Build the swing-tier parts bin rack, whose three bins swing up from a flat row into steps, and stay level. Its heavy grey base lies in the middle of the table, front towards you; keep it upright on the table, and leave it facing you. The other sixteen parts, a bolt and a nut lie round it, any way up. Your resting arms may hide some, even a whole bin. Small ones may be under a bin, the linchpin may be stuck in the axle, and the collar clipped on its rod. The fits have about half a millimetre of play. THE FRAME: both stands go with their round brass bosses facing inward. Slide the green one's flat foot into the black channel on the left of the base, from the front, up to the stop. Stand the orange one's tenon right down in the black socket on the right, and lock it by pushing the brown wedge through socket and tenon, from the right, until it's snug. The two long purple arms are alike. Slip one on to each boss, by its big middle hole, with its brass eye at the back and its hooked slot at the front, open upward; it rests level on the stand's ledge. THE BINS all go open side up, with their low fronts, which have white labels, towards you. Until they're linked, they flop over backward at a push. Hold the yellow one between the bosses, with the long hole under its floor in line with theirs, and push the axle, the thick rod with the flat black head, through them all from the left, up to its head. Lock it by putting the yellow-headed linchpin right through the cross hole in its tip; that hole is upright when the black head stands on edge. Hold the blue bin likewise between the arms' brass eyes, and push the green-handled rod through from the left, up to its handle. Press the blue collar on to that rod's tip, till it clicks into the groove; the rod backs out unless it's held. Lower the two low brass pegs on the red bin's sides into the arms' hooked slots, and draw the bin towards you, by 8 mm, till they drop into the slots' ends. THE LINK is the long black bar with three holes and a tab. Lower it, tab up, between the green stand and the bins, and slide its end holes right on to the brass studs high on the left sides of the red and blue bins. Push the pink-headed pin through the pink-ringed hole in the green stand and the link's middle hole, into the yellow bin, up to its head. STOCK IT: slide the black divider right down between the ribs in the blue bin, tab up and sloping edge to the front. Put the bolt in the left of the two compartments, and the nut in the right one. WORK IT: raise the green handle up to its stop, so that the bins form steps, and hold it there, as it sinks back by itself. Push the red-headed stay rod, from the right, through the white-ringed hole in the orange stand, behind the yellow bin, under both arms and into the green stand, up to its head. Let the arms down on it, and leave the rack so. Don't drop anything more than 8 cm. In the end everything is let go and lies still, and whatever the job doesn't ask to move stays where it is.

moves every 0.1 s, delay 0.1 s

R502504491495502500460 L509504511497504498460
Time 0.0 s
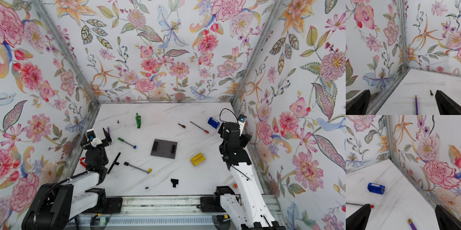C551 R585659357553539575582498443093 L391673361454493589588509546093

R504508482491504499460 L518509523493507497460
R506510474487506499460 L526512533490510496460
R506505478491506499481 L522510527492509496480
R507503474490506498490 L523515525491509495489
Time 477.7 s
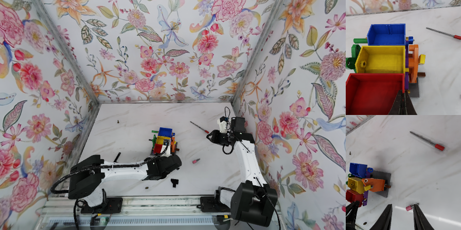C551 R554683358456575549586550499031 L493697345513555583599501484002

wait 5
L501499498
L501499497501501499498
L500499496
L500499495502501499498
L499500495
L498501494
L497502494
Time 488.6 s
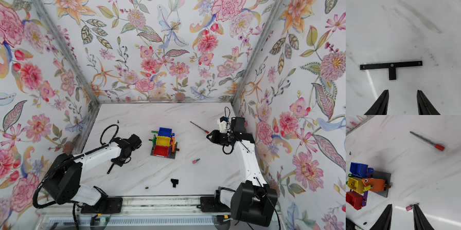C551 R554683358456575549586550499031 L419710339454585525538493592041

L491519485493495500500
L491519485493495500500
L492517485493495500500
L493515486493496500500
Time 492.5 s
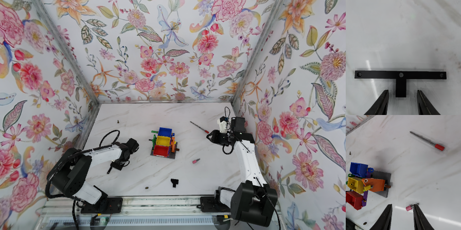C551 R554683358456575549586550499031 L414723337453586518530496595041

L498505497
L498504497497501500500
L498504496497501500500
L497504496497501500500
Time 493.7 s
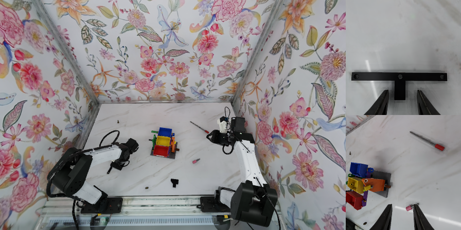C551 R554683358456575549586550499031 L414724337454587519531496595041

L499503497
hold
hold
hold
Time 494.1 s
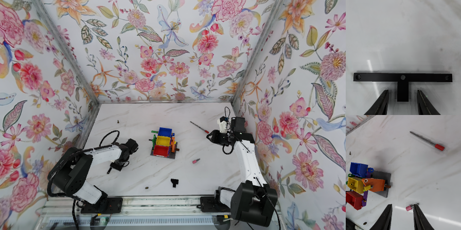C551 R554683358456575549586550499031 L413725336454587517531498595041

L500500500500500500460
L500500500500500500460
L500500500500500500480
L500500500500500501486
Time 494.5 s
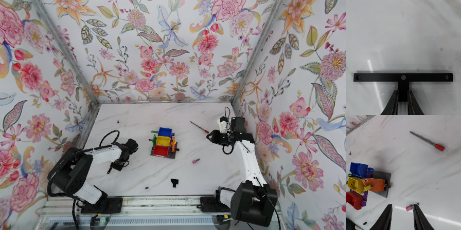C551 R554683358456575549586550499031 L413725336454587517531498595015

L500500500500500501486
L500500500500500501486
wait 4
L505479503499499497490
L511459507498498493490
L524451512497497485490
L533451514496495479490
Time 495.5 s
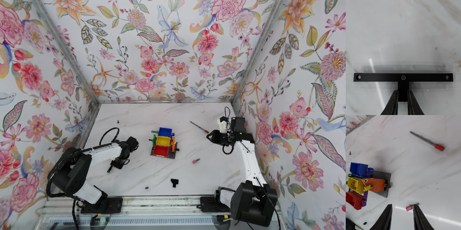C551 R554683358456575549586550499031 L416720338456589515530498595015

L536458508492495476490
L538462503489495475490
L539462501488496474490
L539461500488496474490
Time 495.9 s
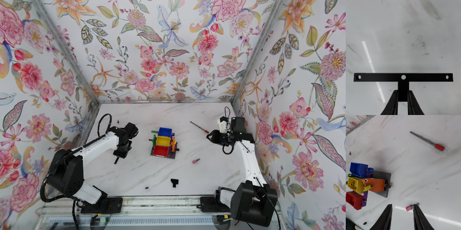C551 R554683358456575549586550499031 L427705346477597512526494596015

L539457498489496473490
L539453496489496472490
L539451494489497471490
L538449493489497471490
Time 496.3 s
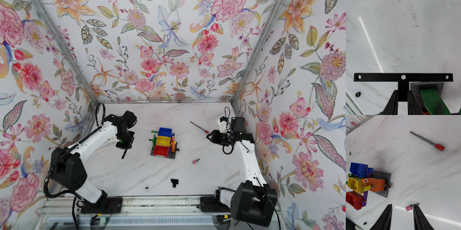C551 R554683358456575549586550499031 L437694349499600506522495597015

L538461495490497471490
L539471497490498471490
L539485501491498470490
L540491508492498469490
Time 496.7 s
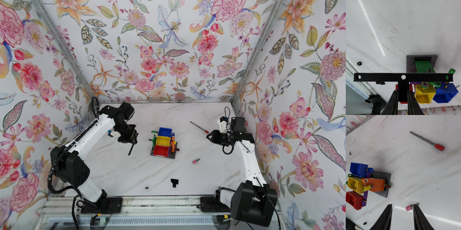C551 R554683358456575549586550499031 L448682350524597499518497598015

L540490513495498468490
L541489517497498468490
L539487518498498467490
L537486518497499467490
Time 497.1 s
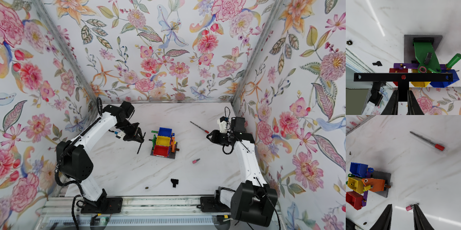C551 R554683358456575549586550499031 L459683353551586491516501599015

L533484518497499467490
L530482517498499469490
L524481513499500473490
L519485510500500478490
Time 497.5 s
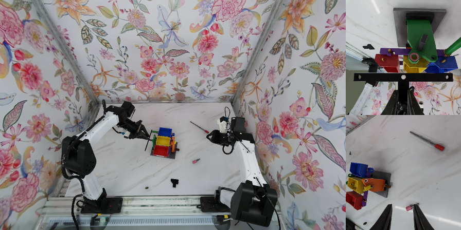C551 R554683358456575549586550499031 L466682357568572489515501599015

L515490508500500481490
L512494507500500484490
L510495507500500485490
L509495507500500486490
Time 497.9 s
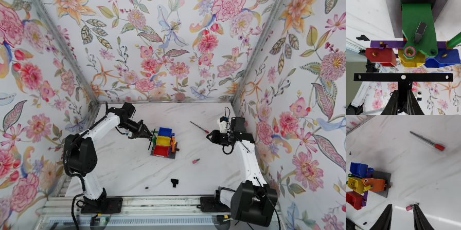C551 R554683358456575549586550499031 L470683359579561488516500599015

L508495507500500486490
L508494506501500488490
L506491505501499490490
L505489503501499491490
